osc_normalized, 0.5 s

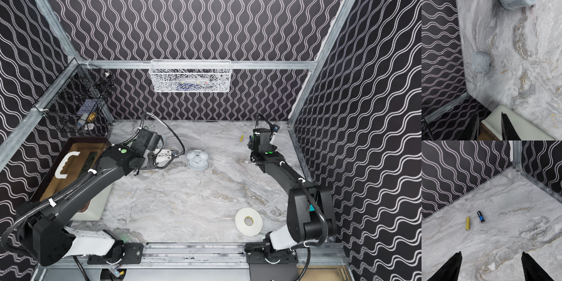R 433 -311 182, 77 -30 -56, -50 -83 -24, 71. L 335 179 228, 64 6 -77, -77 -6 -64, 27. Camera -118 -55 883, 63 -1 -78, -1 -100 1

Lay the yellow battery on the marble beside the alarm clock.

[0.182, 0.176, -0.227, -0.122, 0.057, 0.064, -0.05, -0.002, 0.001, -0.002, 0.002, 0.004, 0.000, 0.41]
